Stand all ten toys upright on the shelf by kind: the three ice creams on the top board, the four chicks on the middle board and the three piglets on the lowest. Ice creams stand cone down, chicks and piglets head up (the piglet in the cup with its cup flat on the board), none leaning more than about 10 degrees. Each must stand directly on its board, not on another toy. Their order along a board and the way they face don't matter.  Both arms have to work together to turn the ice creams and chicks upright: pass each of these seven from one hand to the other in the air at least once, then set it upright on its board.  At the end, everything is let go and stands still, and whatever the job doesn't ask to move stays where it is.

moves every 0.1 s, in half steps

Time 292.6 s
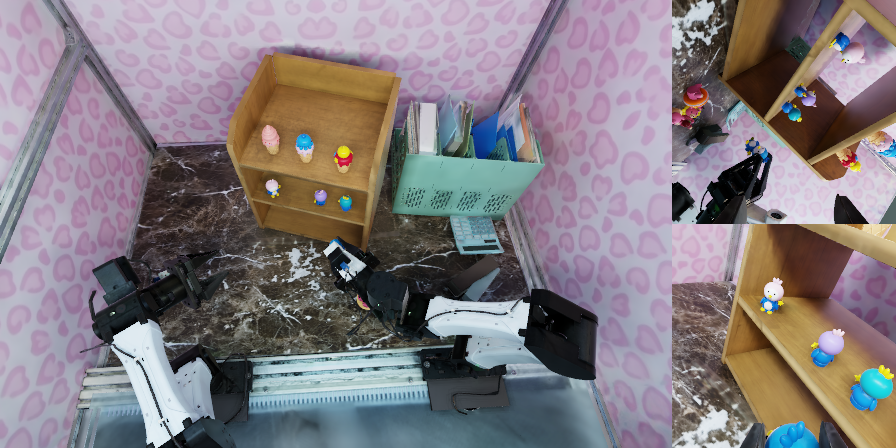C561 R495687342445510583578469555029 L436683329565535567471430565047

R500458536474576604490 L512494490495504495500
R499466531481574597490 L511492494
R490478536487566567490 L509492494497504496500
R485492541492558538490 L509494494497504496500
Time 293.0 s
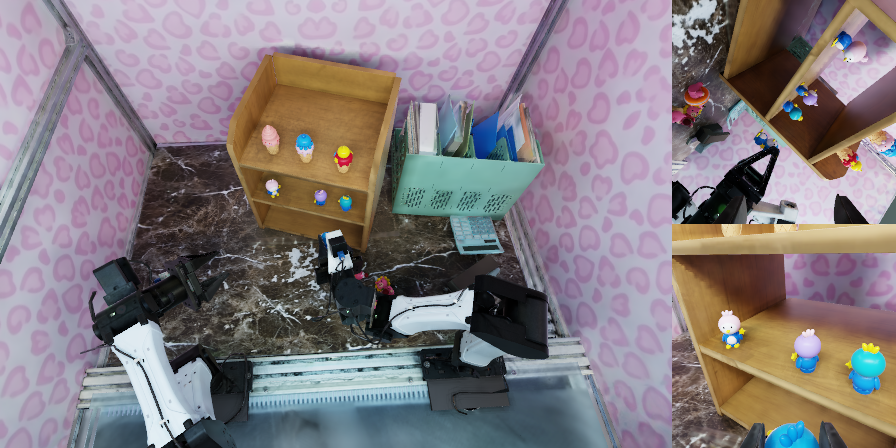C561 R492685347472504596596505527029 L437683329565535567471430565047

R478490549497548507490 L509494494497504496500
R470492550501540484490 L509492494497504496500
R466492547500534476490 L507492495
R465496545499532474490 L504494497
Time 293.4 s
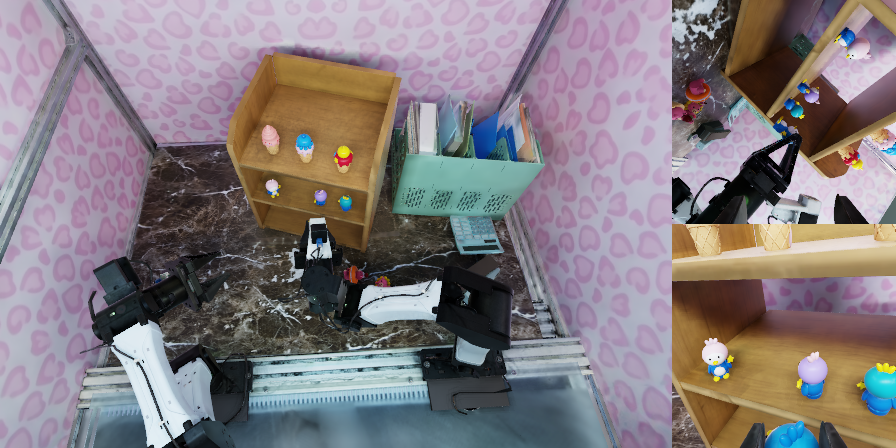C561 R485682353489503599599506510029 L438683328566535566471431566047

R465496541500530476490 L502496500
R464498539500530476490
R466500536498528476490
R468500536498528476490 L502496500
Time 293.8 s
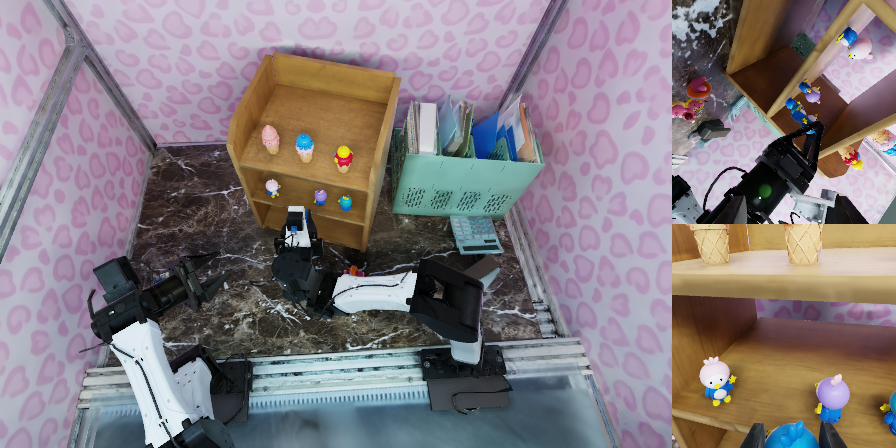C561 R477680359502503600600500498029 L438683328567536565471431567047

R468498536498524478490
R466500536499522480490
R464506549500512488490
R462508562501502496490
